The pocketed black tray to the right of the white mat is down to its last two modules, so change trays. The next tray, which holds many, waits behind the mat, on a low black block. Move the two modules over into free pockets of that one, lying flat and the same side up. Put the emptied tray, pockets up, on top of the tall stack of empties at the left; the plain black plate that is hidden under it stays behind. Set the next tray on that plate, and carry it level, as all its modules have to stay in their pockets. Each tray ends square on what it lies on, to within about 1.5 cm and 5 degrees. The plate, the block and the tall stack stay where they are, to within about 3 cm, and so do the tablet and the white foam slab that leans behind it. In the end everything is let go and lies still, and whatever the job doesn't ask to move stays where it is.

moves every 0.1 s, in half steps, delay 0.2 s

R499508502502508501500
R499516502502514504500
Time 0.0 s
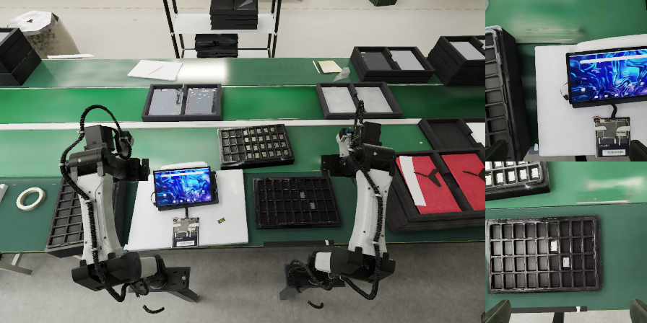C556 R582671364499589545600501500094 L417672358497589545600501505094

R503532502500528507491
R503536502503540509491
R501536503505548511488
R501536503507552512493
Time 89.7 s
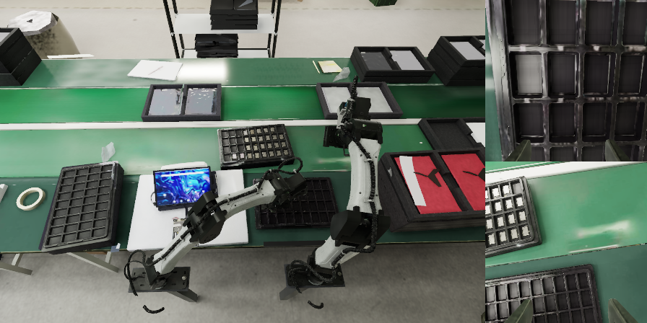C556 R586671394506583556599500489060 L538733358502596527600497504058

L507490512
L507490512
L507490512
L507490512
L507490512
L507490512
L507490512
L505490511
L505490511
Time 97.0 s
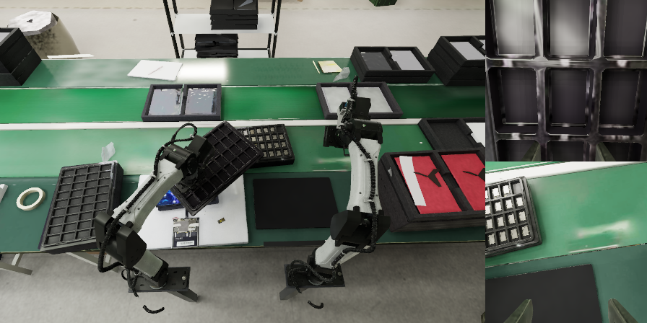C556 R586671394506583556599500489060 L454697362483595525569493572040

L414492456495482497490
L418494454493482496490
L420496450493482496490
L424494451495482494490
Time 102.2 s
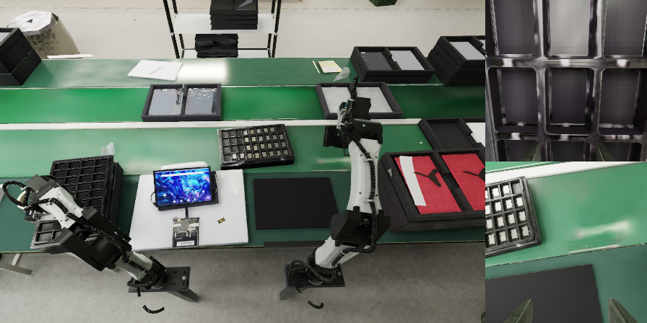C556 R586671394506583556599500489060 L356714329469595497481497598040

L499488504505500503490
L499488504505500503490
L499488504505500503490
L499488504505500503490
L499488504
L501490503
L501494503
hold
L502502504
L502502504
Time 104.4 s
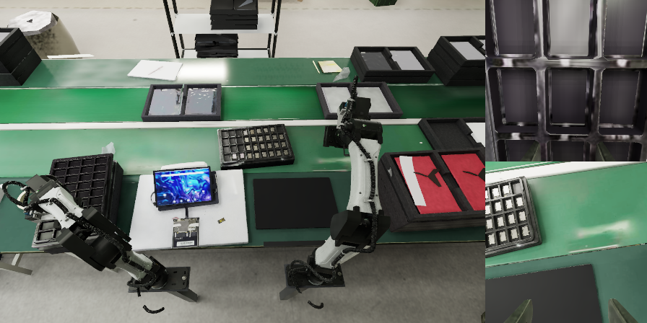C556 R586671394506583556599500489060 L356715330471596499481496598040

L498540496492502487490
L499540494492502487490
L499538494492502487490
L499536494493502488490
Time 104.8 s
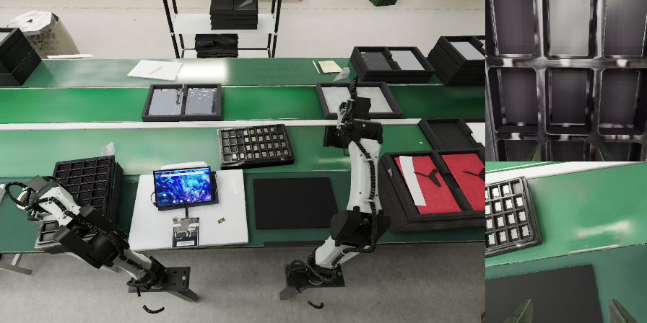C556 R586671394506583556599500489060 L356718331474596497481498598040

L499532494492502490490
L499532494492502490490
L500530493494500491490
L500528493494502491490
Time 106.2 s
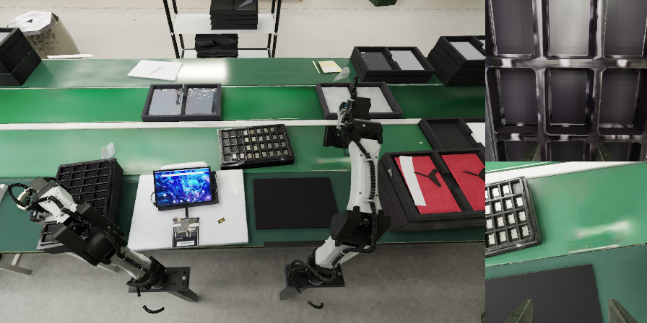C556 R586671394506583556599500489060 L356720331475597496481499598040

L504500493496500492519
L504492493496500492515
L504486491493500493500
L506474492495500494500
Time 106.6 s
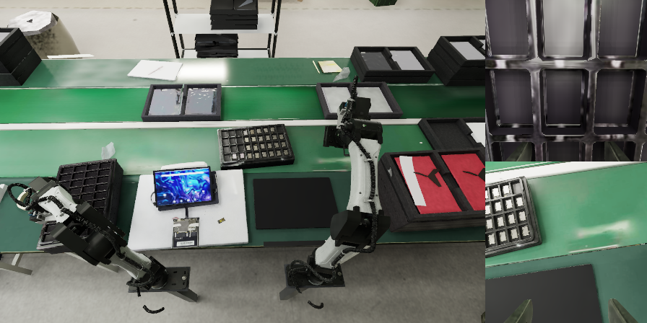C556 R586671394506583556599500489060 L355720331476597497481498598057

L507466490495502494500
L511450488495502494500
L513436487495500494500
L489444498490496500511
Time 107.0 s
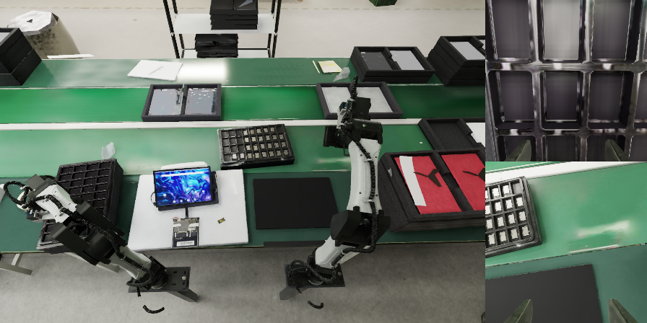C556 R586671394506583556599500489060 L354716332475597498481498598058

L467456506487494508511
L442480507484492509510
L428496499484492509505
L450498492485494504500
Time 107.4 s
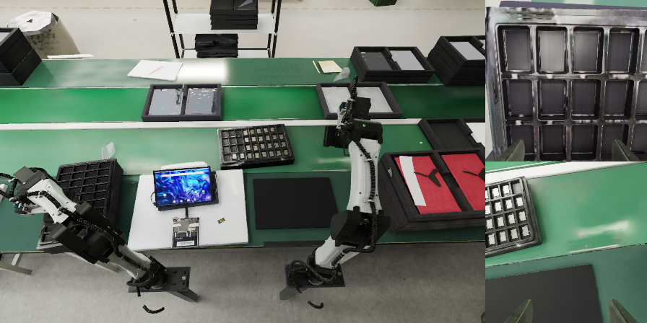C556 R586671394506583556599500489060 L348708335470595498480496598070

L446494490486498507500
L435492489487498508500
L420494494486500510506
L418502495484500506506
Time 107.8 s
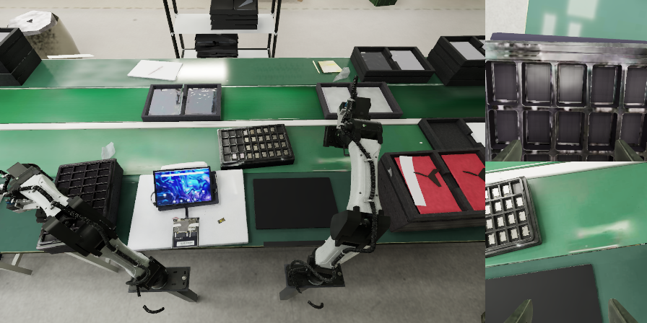C556 R586671394506583556599500489060 L339708337467594496479497598072

L425504497484502506506
L429502498483502503500
L433502495483500503505
L428504495483500503500
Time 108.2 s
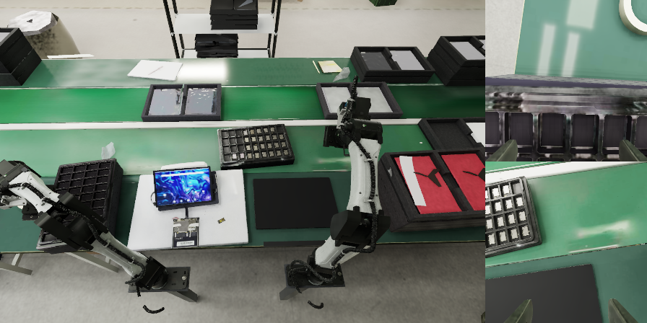C556 R586671394506583556599500489060 L326709340463593494479498598080

L432508493483500503500
L432510493483500503500
L445522492485500497500
L455534491487500494500
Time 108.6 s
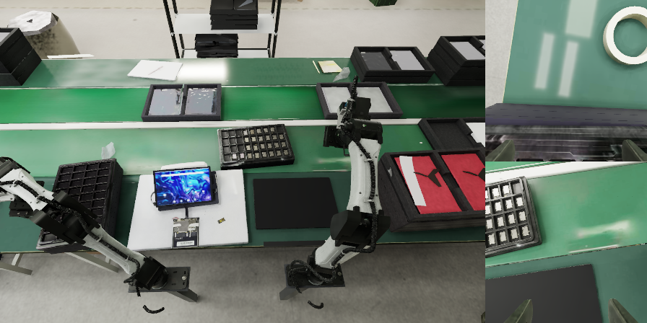C556 R586671394506583556599500489060 L312709343458591494479497598083

L483554489490502483505
L504568491495502475505
L516574491497504472500
L518570495501504474500
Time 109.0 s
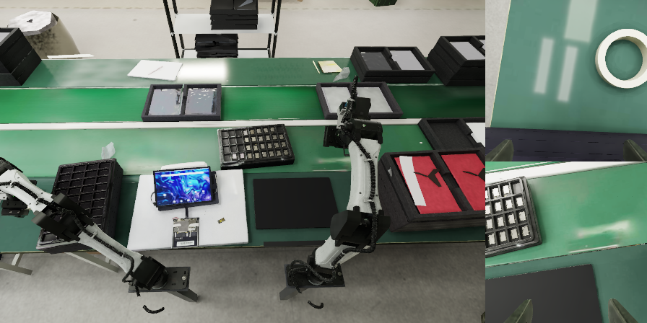C556 R586671394506583556599500489060 L305715344460591493479498598088

L518554495500504478500
L515548496499504480500
L516552494496502481500
L514552493495502482500
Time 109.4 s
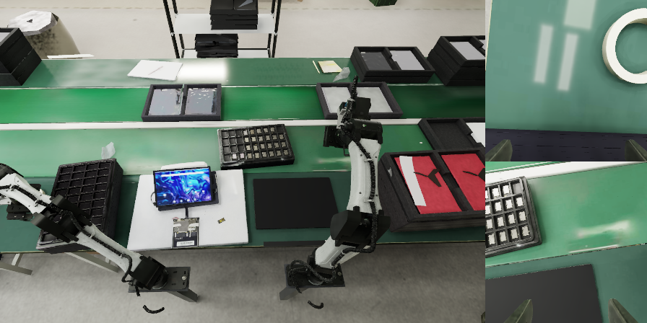C556 R586671394506583556599500489060 L305721345466594496480497598088

L516544491497502483500
L514532490497502486500
L513534487496502485500
L513540487494502484500
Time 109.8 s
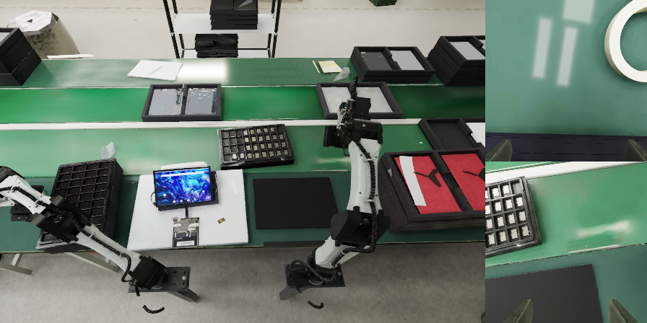C556 R586671394506583556599500489060 L306725345469595497480497598088

L514538490493502486500
L514532493492500490500
L513522495492498494500
L513518495492498494500
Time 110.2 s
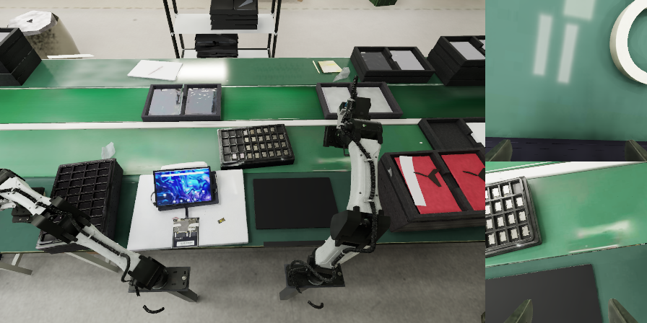C556 R586671394506583556599500489060 L305728345472596497480497598088

L512514496493500496500
L508508496495500497500
L508508496495500497500
L507506497495500497500
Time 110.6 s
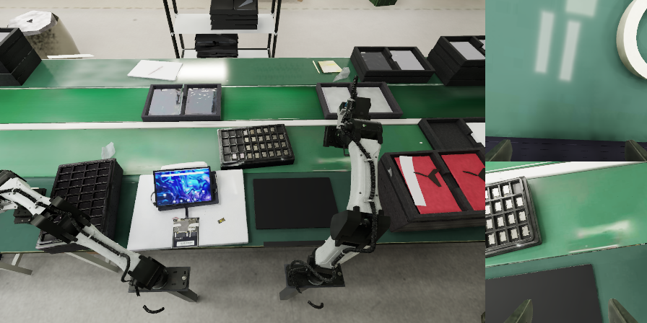C556 R586671394506583556599500489060 L306730344474596496480499598088

L508506498495500497500
L508504498495500497500
L508506498495500497500
L508506498495500497500
L508506498495500497500
L508504498494500498500
L507506497495500497500
L506506495495500497500
L506504495495498497500
L507506497495500497500
L507506497495500497500
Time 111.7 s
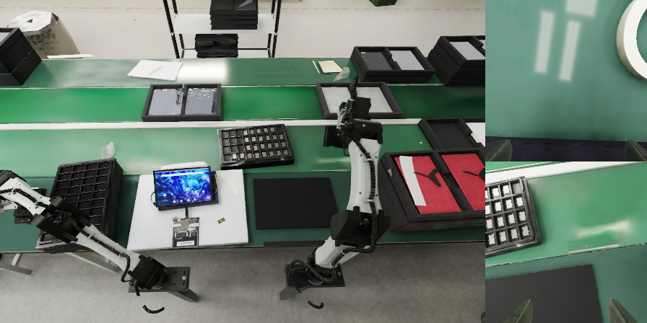C556 R586671394506583556599500489060 L306730345473596496480499598088

L508510496495500497500
L509512494493500496500
L509512494493500496500
L512512493493500496500
L512512493493500496500
L510512492493498496500
L507508493493498496500
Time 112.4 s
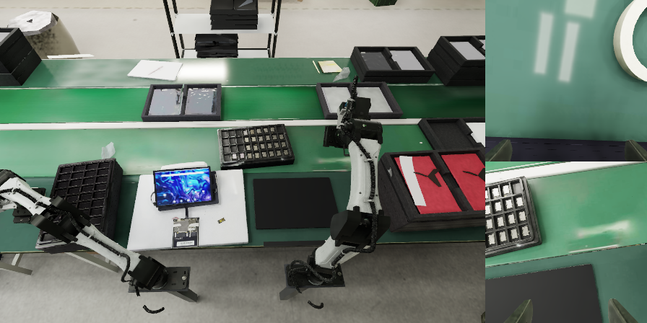C556 R586671394506583556599500489060 L306730345473596496480499598088

L507506493495498497500
L506506495495498497500
L509510494493500496500
L512510493493500496500
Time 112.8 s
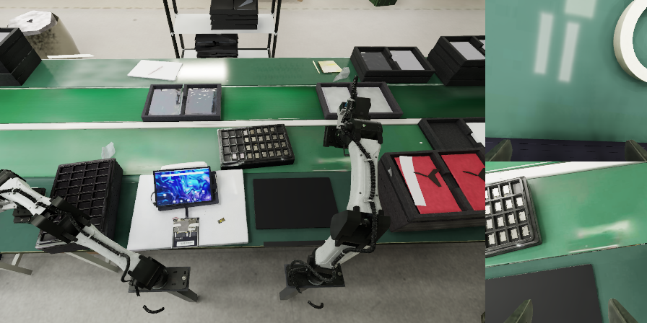C556 R586671394506583556599500489060 L306729345473596496480498598088

L517508500496500495500
L527506504497498493500
L537502510500498493500
L537486520505498496500
L534468525508500498500
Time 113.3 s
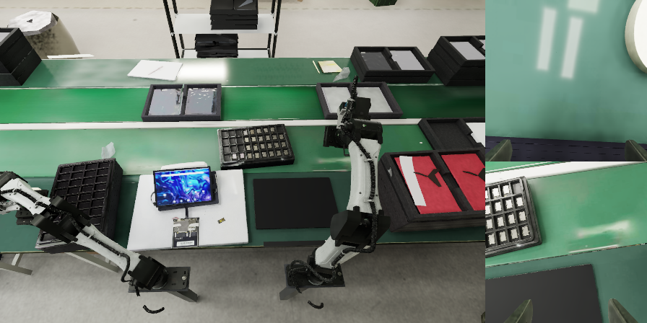C556 R586671394506583556599500489060 L309735344478597493479502598088

L541464525509500497500
L545470523509500494500
L548476518506500492500
L554480517505500489500
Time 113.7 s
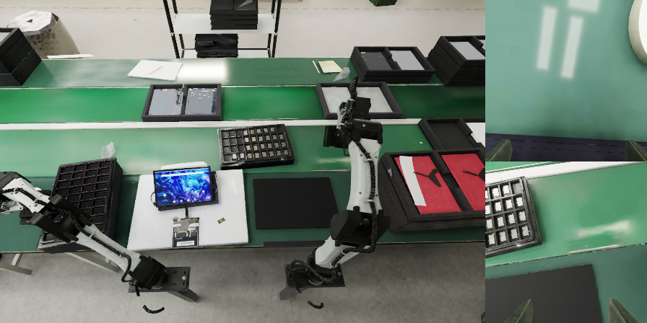C556 R586671394506583556599500489060 L309733345475597495479500598088

L556484517505500486500
L562486516503500485500
L568488514504502483500
L573490513504502481500
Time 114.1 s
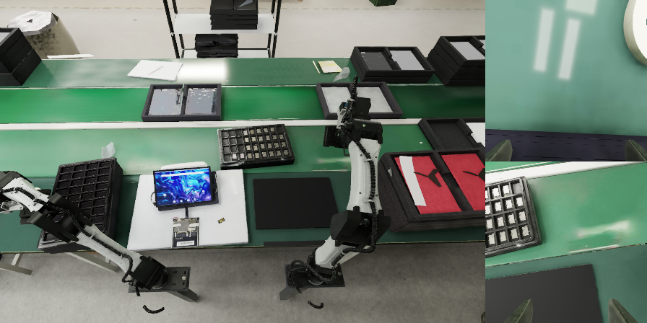C556 R586671394506583556599500489060 L310732345474597496478498598088

L576492513502502479500
L575496515503500478500
L578498514501500477500
L572500508499502477500
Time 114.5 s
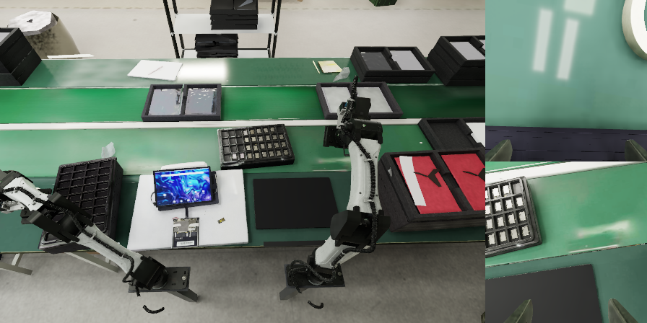C556 R586671394506583556599500489060 L312730345474596497478497598088

L567502502497502476500
L563504497494502477500
L562504494494502477500
L562504494494502477500
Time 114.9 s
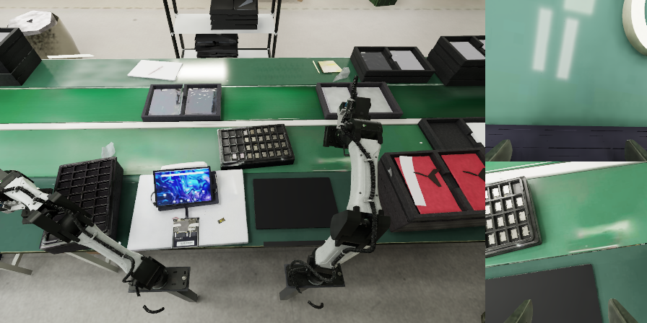C556 R586671394506583556599500489060 L313730345474597497479497598088

L561504496494502477500
L561504496494500477500
L561504496494500477500
L561504496493500478500
L561504496493500478500
L561504496494500477500
L559506494494500477500
L567504495495504472500
L575506493495506468500
L581506492498508464500
L586504491497508462500
L588504488498508460500
L592504485499506458500
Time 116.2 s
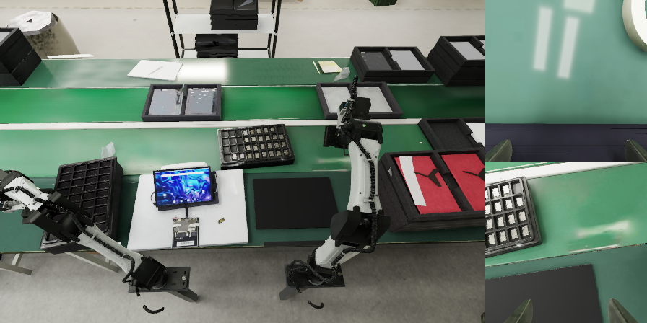C556 R586671394506583556599500489060 L313730345475597498480497598088

L594504482499506456500
L597504481497506454500
L600504481497508454500
L602504482497506454500
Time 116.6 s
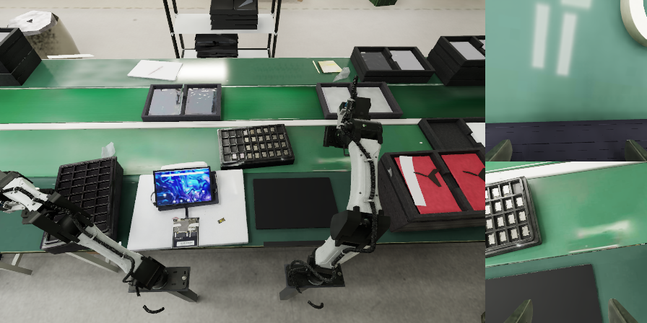C556 R586671394506583556599500489060 L314730345478597500483496598088

L602504482495508453500
L603504480495508453500
L598506484493506457500
L593510488490506462500
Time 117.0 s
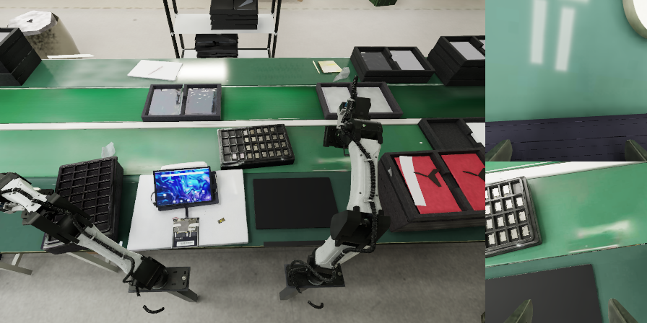C556 R586671394506583556599500489060 L316730344481598502483495598088

L591510487489506463500
L591510487489506463500
L591510487489506463500
L591510487489506463500
L590510489489506463500
L588510488489506463500
L588510488489506463500
L588510488489506463500
L567510490486504474500
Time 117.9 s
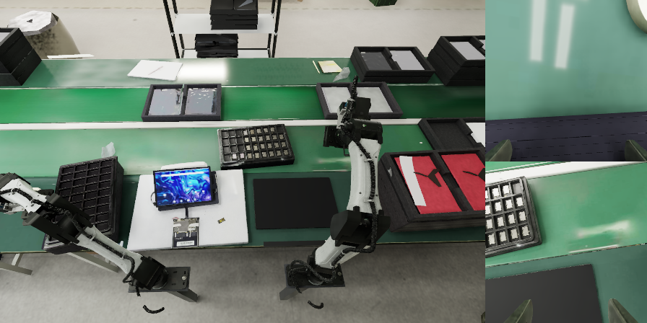C556 R586671394506583556599500489060 L316730344482598502483495598088

L544510492485502483500
L523510494484500492500
L500510500484500502500
L482514509485498512500
L463514516485496521500
L463512533487496523500
L463508550489498527500
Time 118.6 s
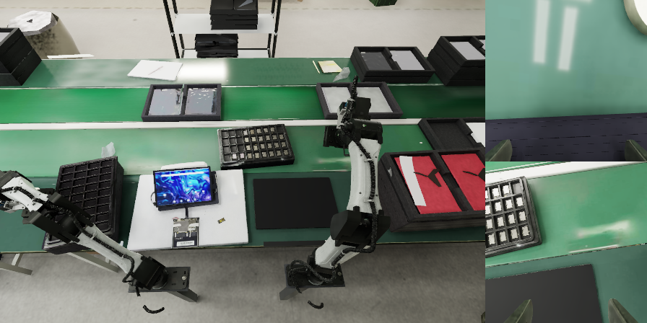C556 R586671394506583556599500489060 L315730345479598498483498599088

L469502564492498526500
L477500566493498524500
L485504558492498519500
L493508546491498513500
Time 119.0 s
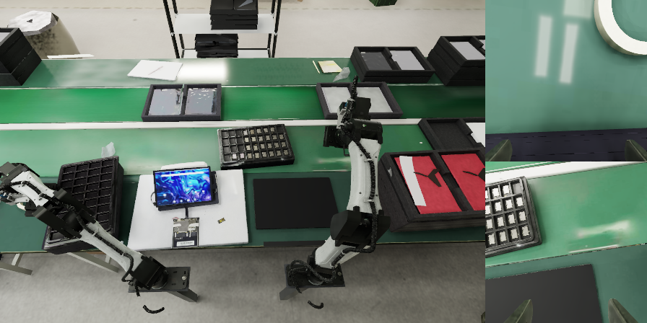C556 R586671394506583556599500489060 L311730354468595496484499599088

L512514528491500499500
L533518515492502487500
L547518505493504478500
L558520503497506472500
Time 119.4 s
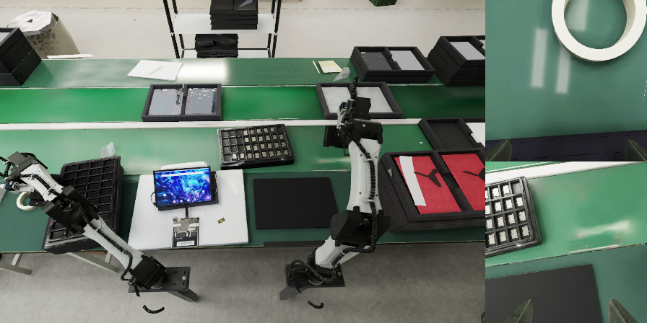C556 R586671394506583556599500489060 L310730362462593497486497599088

L562520506499506470500
L565520503499506470500
L572520501495506468500
L580520496495508465500
